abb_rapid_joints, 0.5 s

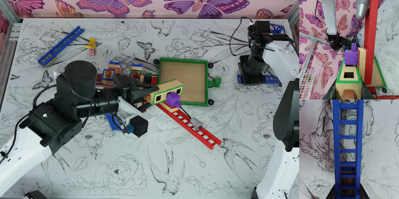R joints -2 124 97 -57 6 84, 437 -335 50, 9 -9 -99, -99 -6 -9, 31. L joints -36 72 59 -9 35 75, 259 -4 309, 28 -91 -31, -54 12 -84, 31. Camera 3 2 866, 40 0 -92, 0 -100 0
T_ROB_R: MoveAbsJ [-2.4,123.8,96.9,-57.1,5.7,84.3], vmax, fine, tool0;
T_ROB_R: g_MoveTo 30.9;
T_ROB_L: MoveAbsJ [-35.9,72.2,59.3,-8.9,35.1,74.6], vmax, fine, tool0;
T_ROB_L: g_MoveTo 31.0;

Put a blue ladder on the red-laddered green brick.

T_ROB_R: MoveAbsJ [0.0,87.8,56.4,-13.1,-18.9,74.4], vmax, fine, tool0;
T_ROB_R: g_MoveTo 0.0;
T_ROB_L: MoveAbsJ [-28.4,69.4,58.2,-1.2,50.7,23.4], vmax, fine, tool0;
T_ROB_L: g_MoveTo 0.0;
